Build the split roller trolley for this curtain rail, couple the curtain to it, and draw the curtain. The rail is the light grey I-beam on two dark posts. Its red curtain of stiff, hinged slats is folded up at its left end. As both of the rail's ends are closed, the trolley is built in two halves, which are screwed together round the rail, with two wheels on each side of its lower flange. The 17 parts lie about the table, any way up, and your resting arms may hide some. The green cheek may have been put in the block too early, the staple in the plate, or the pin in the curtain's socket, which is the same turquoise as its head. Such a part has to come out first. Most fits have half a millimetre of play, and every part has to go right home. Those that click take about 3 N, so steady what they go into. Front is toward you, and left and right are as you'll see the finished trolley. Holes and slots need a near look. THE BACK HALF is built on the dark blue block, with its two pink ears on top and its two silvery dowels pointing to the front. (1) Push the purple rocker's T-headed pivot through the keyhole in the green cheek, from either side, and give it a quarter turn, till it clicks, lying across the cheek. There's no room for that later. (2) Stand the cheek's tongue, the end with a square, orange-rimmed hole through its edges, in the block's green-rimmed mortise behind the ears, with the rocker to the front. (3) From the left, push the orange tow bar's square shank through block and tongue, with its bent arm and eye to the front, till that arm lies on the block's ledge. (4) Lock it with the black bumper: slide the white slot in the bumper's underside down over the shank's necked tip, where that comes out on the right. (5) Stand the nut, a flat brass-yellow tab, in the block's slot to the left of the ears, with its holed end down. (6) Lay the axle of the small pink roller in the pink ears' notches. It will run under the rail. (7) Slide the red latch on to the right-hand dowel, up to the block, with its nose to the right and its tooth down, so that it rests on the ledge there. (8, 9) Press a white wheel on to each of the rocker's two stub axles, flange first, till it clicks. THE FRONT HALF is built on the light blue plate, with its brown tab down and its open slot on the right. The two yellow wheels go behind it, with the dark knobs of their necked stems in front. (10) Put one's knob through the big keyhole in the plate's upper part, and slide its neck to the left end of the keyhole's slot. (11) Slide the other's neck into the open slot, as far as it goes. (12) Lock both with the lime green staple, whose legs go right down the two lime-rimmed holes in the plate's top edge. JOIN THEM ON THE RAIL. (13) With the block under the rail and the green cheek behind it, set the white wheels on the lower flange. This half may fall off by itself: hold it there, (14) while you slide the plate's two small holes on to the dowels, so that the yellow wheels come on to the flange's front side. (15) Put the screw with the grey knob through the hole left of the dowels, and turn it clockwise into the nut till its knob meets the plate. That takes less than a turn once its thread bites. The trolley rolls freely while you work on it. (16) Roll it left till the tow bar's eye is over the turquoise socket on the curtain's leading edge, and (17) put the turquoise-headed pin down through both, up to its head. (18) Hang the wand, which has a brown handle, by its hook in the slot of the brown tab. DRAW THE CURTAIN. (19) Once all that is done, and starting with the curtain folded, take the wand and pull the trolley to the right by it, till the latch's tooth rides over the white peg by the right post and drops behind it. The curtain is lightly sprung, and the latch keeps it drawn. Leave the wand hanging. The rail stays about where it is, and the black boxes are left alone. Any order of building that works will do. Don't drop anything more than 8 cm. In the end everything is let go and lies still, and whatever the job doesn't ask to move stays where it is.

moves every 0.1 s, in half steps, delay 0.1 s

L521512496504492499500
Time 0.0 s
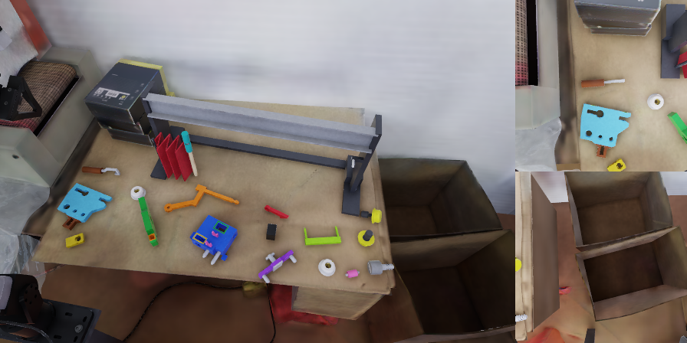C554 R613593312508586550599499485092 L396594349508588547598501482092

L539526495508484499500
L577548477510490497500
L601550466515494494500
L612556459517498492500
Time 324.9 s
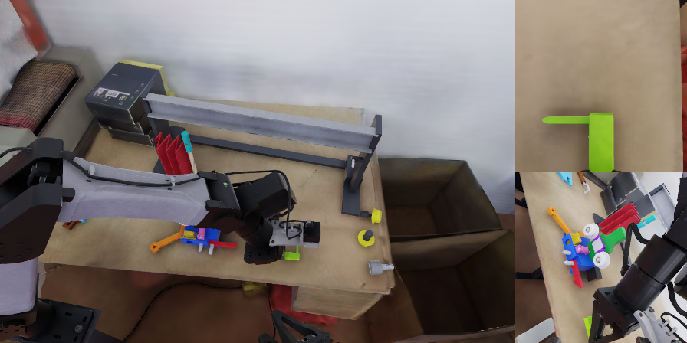C554 R504626271441526576536424554043 L513662311547588495490499401013

L509484505503504492490
L509484505501504492490
L508486503501502494490
L504492500
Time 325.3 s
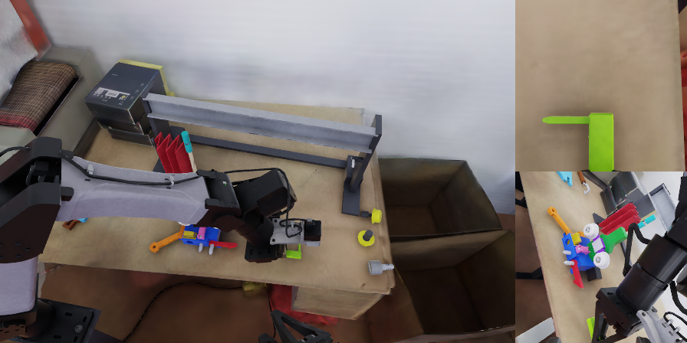C554 R504626271441526576536424554043 L514661312549587495489500401013

L502496498
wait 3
L502512498
L504522499
L504530499502500502490
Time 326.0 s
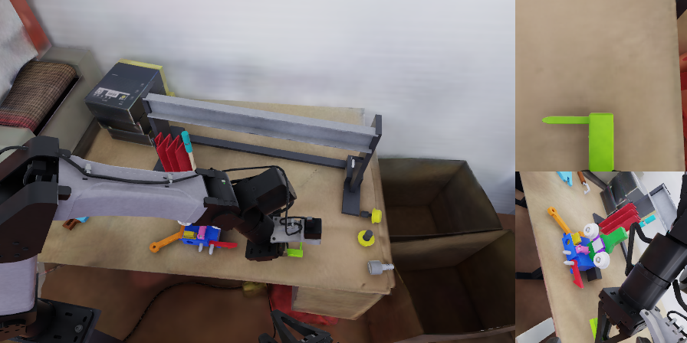C554 R504626271441526576536424554043 L515660312551586495489501401013

L499540496
L495544495499500506490
L492548497499500510490
L494542497499500510490
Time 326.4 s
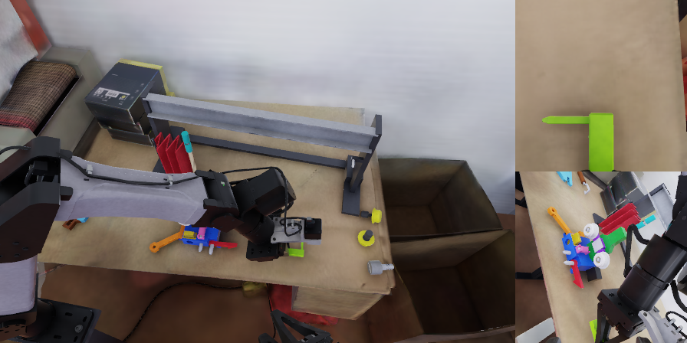C554 R504626271441526576536424554043 L515661312552586495489501401013

L494540497499500508490
L494540497499500508490
L494540497499500508490
L492542497499500510490
L492542497499500510490
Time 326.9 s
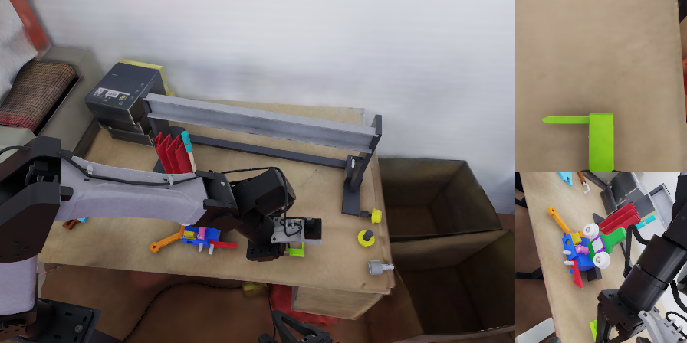C554 R504626271441526576536424554043 L516661312552585495489502401013

L492542497499500510490
L492536497499500508490
L494520497
L498506500
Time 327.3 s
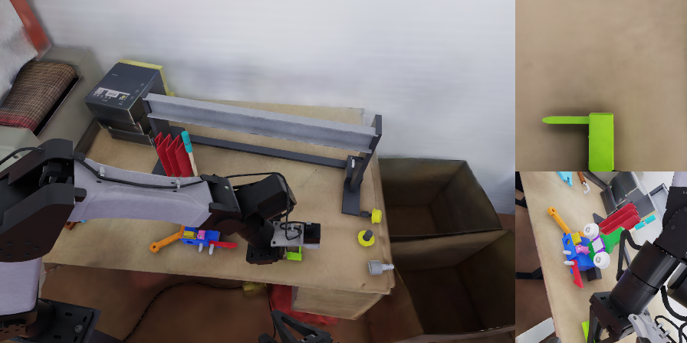C554 R504626271441526576536424554043 L514666312549587494488500401013

hold
hold
R523518513497494492511
R545536526494486485511
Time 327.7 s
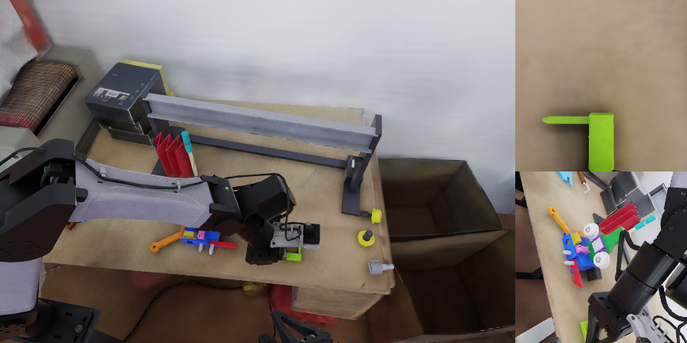C554 R506629271441528576534423555051 L515666312549587494488500401013

R584538553474490481505 L500500500502498502515
R606524574454496480500 L500500502502498502515
R613518576442498477500 L500500502500498502513
R619538567437492470500
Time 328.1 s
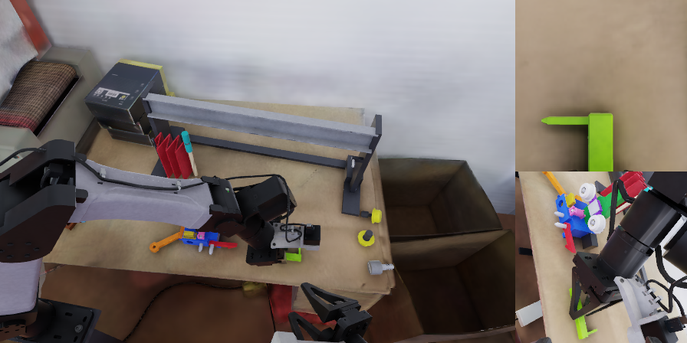C554 R522630285447541574533429562053 L515666312549587495488501401026

R610546556435486470500
R601538549436480476500
R589528545437476484500
R579518544438474492500
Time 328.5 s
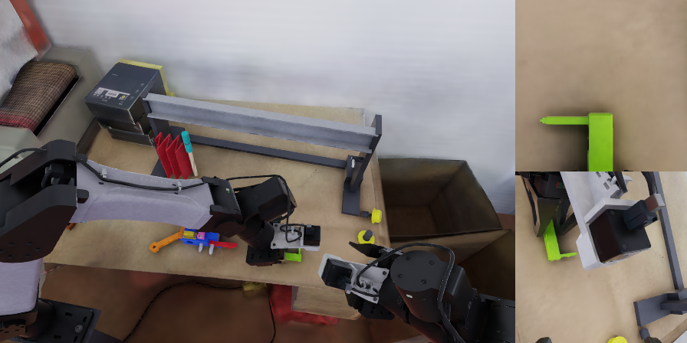C554 R545637302462568563532446578053 L514666311548587495488501401026

R576522552440476495500
R579528558440480493500 L502496502
R580532572448486494500 L502496502
R578530584456490497500
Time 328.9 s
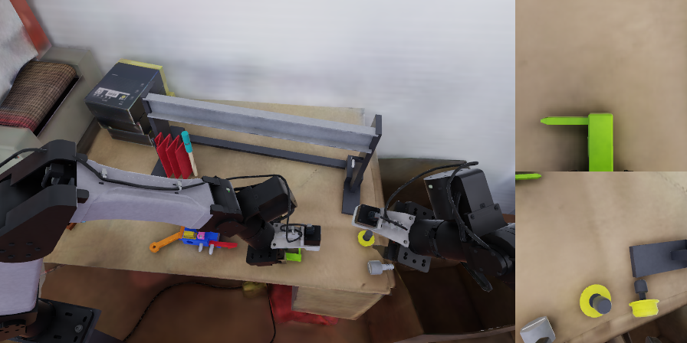C554 R563644317471587539532470590053 L515666312548587495488501401026

R558532582475490503500
R544538572491492507500
R516538534495492509500
R499530522499492512500
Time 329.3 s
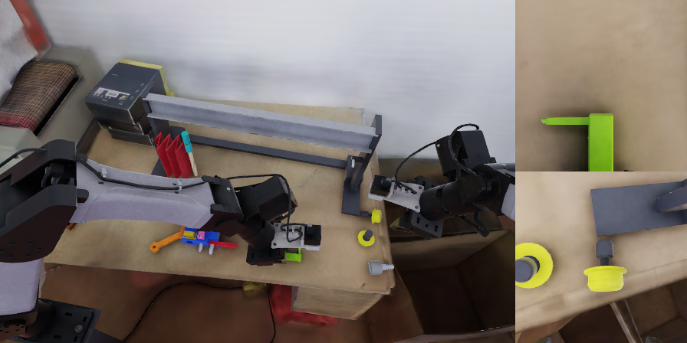C554 R575653329475593528534481592053 L515666312548588495488501401026

R488512515501492512500
R487500510502494512500
R487494504502496512500
R488494502501496512500
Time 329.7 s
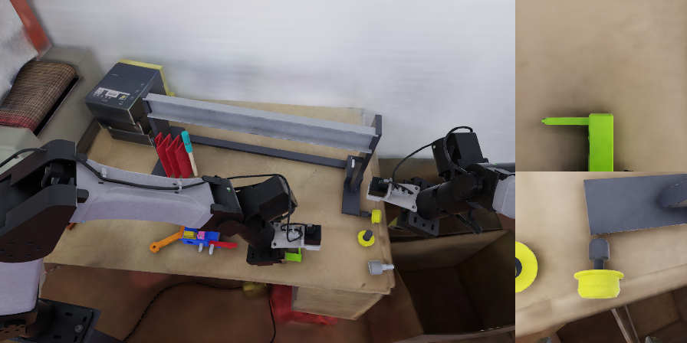C554 R574655331475592528532481593053 L515666312548588495489500401026

R488494501501496512500
R488494499499496512500
R490496499499496510500
R492496499499498506500
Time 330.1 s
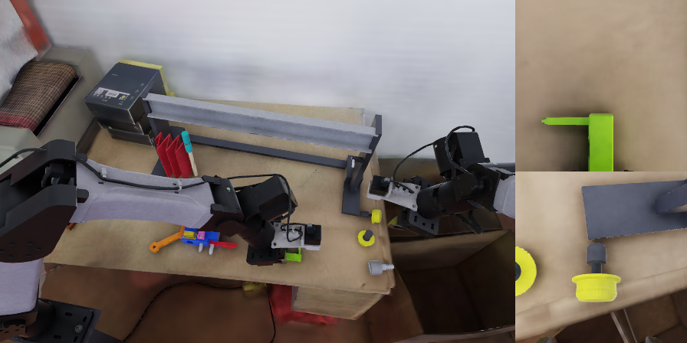C554 R574655331471591528532482593053 L515666312548588495489500401026

R494498497
hold
hold
hold
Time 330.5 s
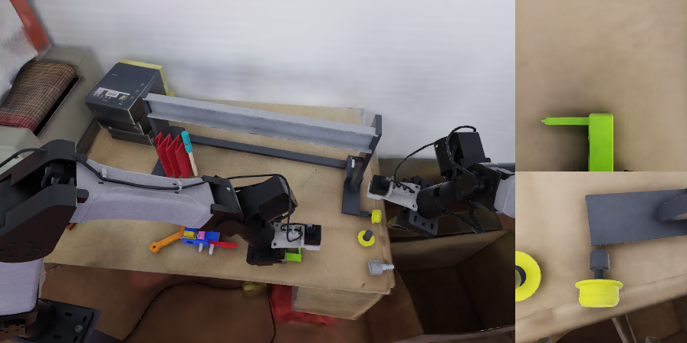C554 R573654331469591528532482593053 L515666312548588495489500401026

hold
L492494499
L484488498498500504500
L476474499
L468458498
L460446499498498504500
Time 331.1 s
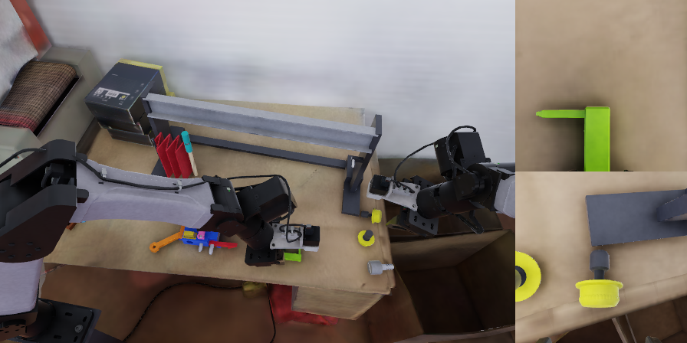C554 R573654331469591528532482593053 L513667311545589494489499401026

L450434500497496506500
L456388511497484508540
L463348522497472510540
L459316535497460508540
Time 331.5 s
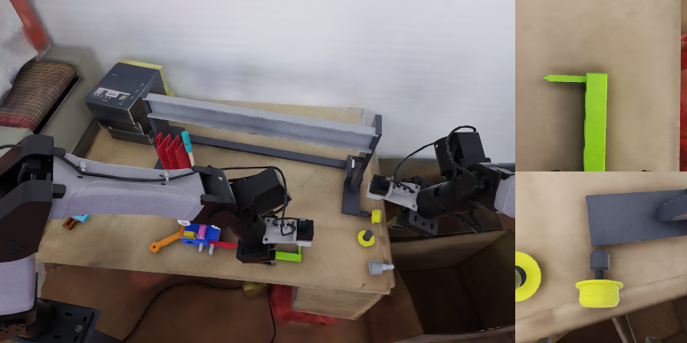C554 R573654331469591528532482593053 L509653313541591495497496400070

L442302543499454508527
L398322544497450510518
L372346545496448514505
L341382545496448514500
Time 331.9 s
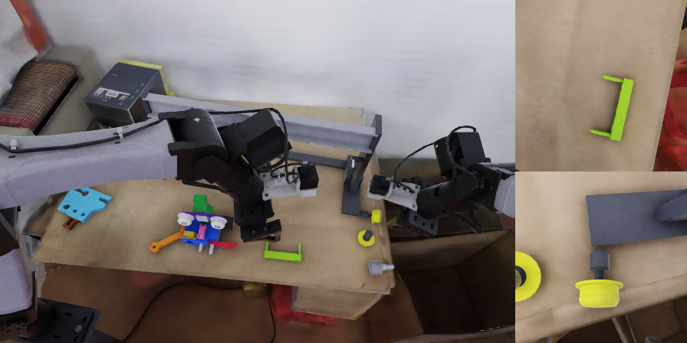C554 R573654331469591528532482593053 L503629321542591503517496402091

L331400546497450510500
L320430540499454508500
L312456535499458508500
L309488527499462510500
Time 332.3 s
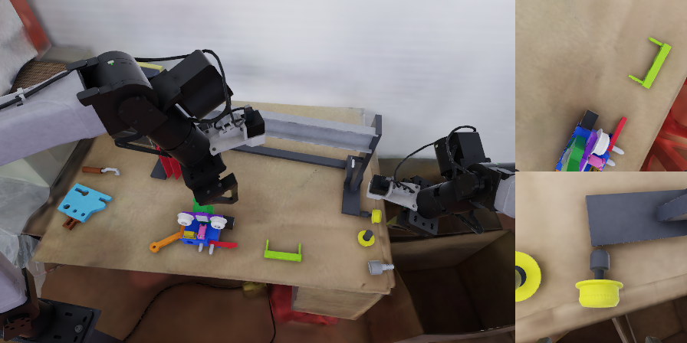C554 R573654331469591528532482593053 L478616330537592512541495409091

L313506525499464510500
L318522522499466508500
L322530518501470508500
L329542515503472506500
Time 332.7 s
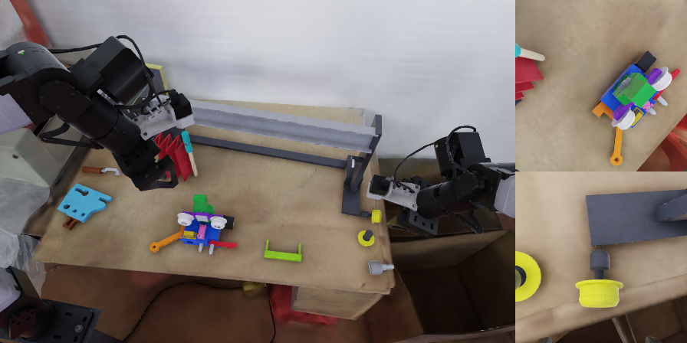C554 R573654331469591528532482593053 L445620337528594519565496424091

L335550514503474506500
L343560515505474505500
L352564520510476503500
L361578519512474503500
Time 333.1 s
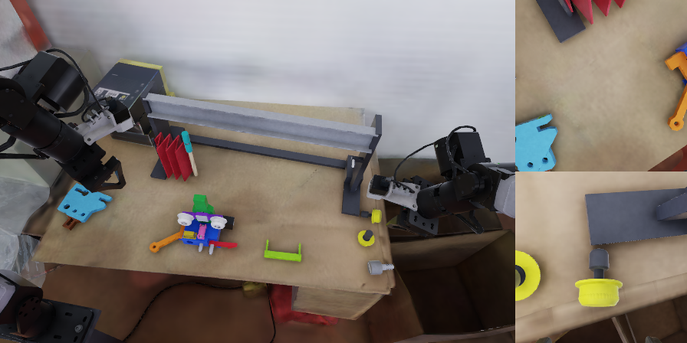C554 R573655331470591528532482593053 L417632339517596521581498442091

L368584522514474504500
L381596514514474504500
L392604511514474504500
L423592501514484502500
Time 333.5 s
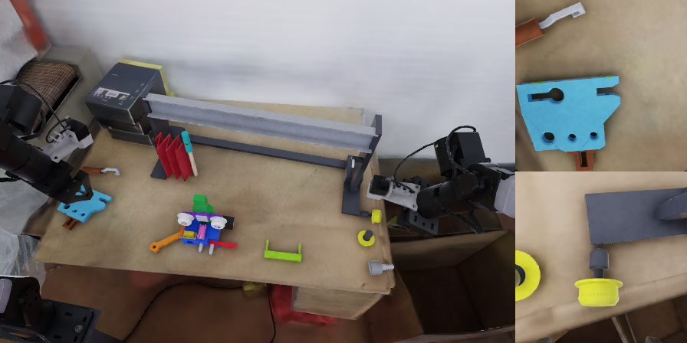C554 R573655331470591528532482593053 L397647339510597521591500458091

L448576498512494501500
L474554495510502499500
L485544490504504499500
L497530492502506498500
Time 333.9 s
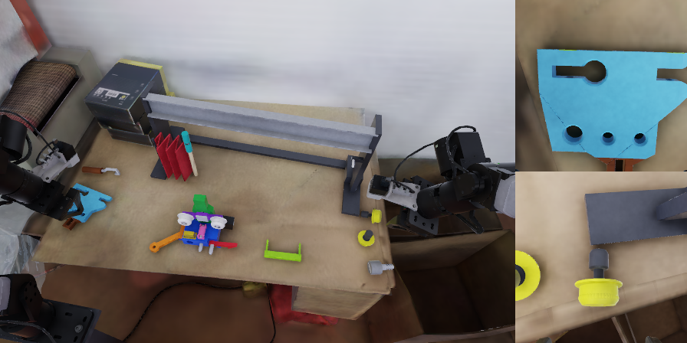C554 R573655331470591528532482593053 L390658337507597523593501465091

L503518492502506496500
L507510495504506497500
L507508493502506496500
L507508491502506496500
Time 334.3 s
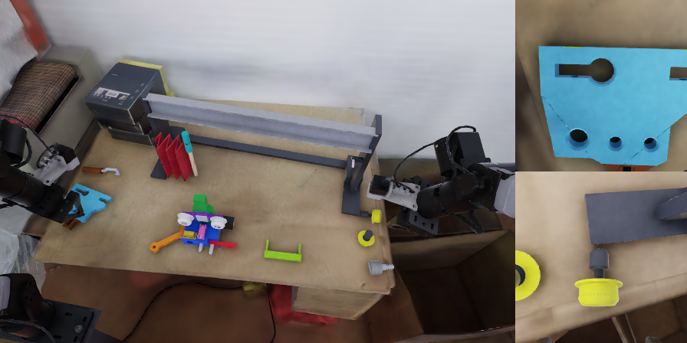C554 R573655331470591528532482593053 L389659337507597523593502464091

L507508491502506496500
L507506491
L504500497
L502494502
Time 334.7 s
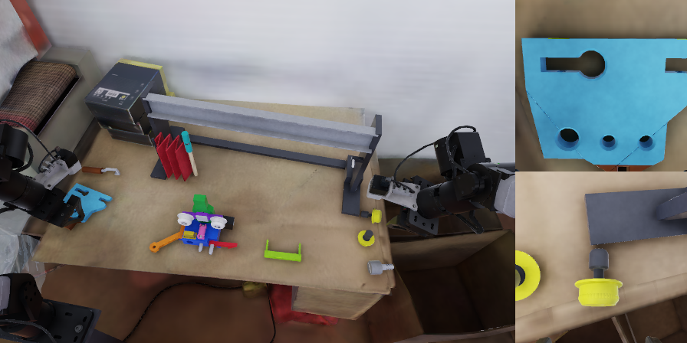C554 R573655331470591528532482593053 L390661336509597522592500462091

L501494504
hold
hold
hold
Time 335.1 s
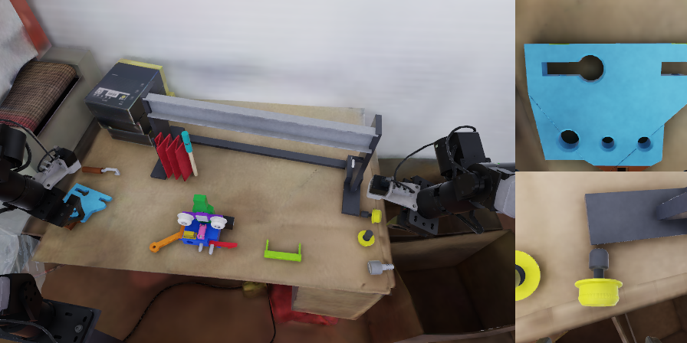C554 R573655331470591529532481593053 L390660336509597524592501462091

hold
R492518515504500500500
R484536528506502501500
R483550526
R480562518500500500500
R485556506496500500500
R487544504496500500500
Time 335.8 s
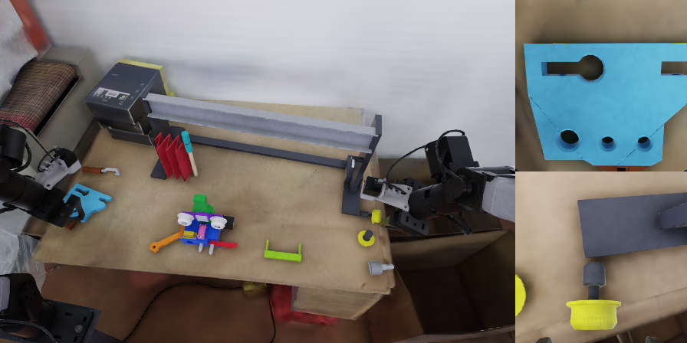C554 R571660333470591528532482593053 L390660336509597524592501462091

R492532503
R494528501
R494524499
R494524497
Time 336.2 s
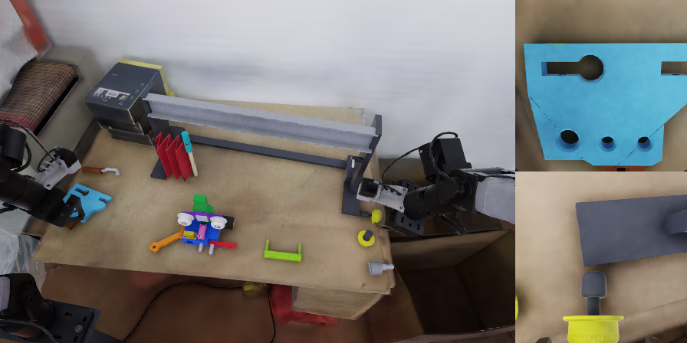C554 R570661334470591529533482593053 L390660336509597524592501462091

R496524498
R496524498
R496520498
R498510500
